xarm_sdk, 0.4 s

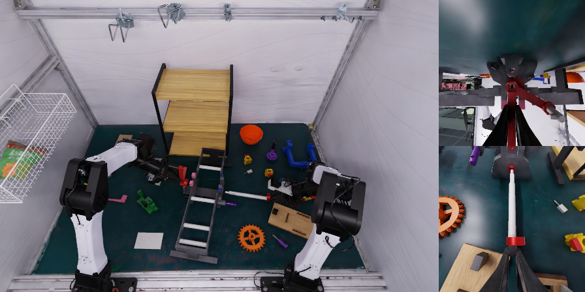R 308 -291 44, 15 68 -71, 99 -16 5, 12. L 370 92 94, -13 -82 -56, 98 -18 4, 12. Camera -139 -67 873, 66 0 -75, -1 -100 0
right.set_servo_cartesian([308.1, -290.6, 43.9, 176.0, -44.3, 83.4])
right.set_gripper_position(107)
left.set_servo_cartesian([369.8, 92.0, 94.0, 176.3, 55.7, 76.7])
left.set_gripper_position(107)

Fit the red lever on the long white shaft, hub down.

right.set_gripper_position(0)
left.set_servo_cartesian([368.1, 76.8, 94.8, 173.0, 59.6, 74.1])
left.set_gripper_position(0)
